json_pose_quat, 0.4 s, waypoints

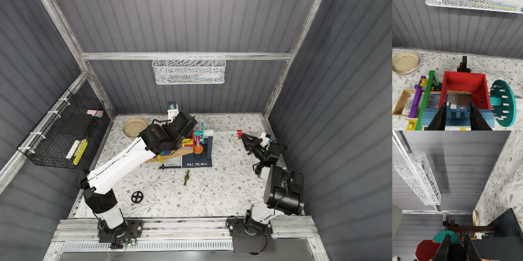R 395 -313 200, 86 52 0, 0 0 -100, 16. L 344 26 360, 86 4 -51, 7 -100 4, 26. Camera -119 -55 894, 63 0 -78, -1 -100 -1
{"right": {"position": [0.395, -0.313, 0.200], "rotation": [0.616, -0.616, 0.347, -0.347], "gripper": 0.016}, "left": {"position": [0.344, 0.026, 0.360], "rotation": [0.001, 0.869, 0.040, 0.493], "gripper": 0.026}}

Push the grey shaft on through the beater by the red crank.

{"right": {"position": [0.394, -0.312, 0.200], "rotation": [0.617, -0.616, 0.346, -0.345], "gripper": 0.002}, "left": {"position": [0.383, 0.009, 0.354], "rotation": [-0.010, 0.841, 0.005, 0.541], "gripper": 0.000}}
